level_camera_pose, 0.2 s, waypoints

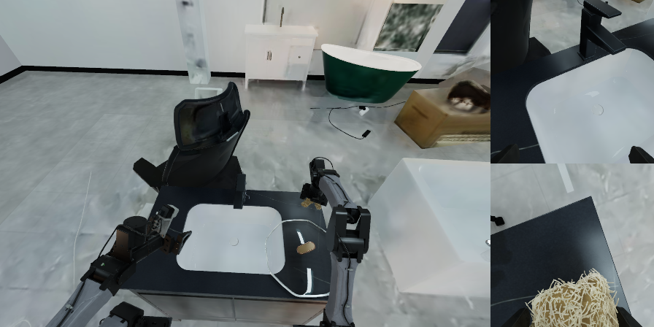R 328 814 565, 16 96 25, 92 -5 -40, 69. L -221 675 350, 46 51 72, 84 0 -54, 91. Camera 876, 1 71 70, 100 -1 0
R582704391516596525592495460069 L445669338546551572584500446091

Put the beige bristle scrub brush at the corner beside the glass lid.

R582711397512595530592500462028 L445669338546551572584500446092
